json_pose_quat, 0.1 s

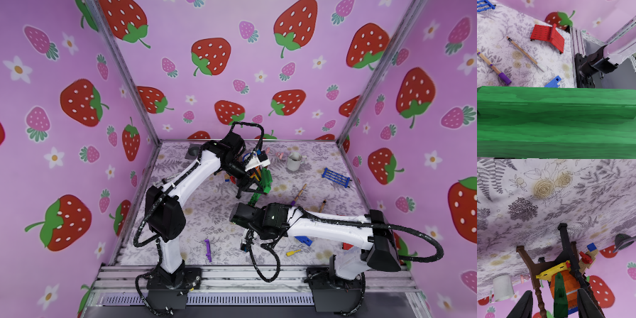R 192 12 179, 59 15 -79, 20 93 32, 38. L 263 -24 260, -29 -79 -54, -90 3 43, 62. Camera -124 55 882, 64 0 -77, 0 -100 -1
{"right": {"position": [0.192, 0.012, 0.179], "rotation": [0.296, 0.144, 0.936, 0.126], "gripper": 0.038}, "left": {"position": [0.263, -0.024, 0.260], "rotation": [0.450, 0.679, -0.558, 0.159], "gripper": 0.062}}

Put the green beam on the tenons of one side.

{"right": {"position": [0.191, 0.017, 0.179], "rotation": [0.289, 0.145, 0.936, 0.136], "gripper": 0.037}, "left": {"rotation": [0.451, 0.678, -0.558, 0.159], "gripper": 0.021}}
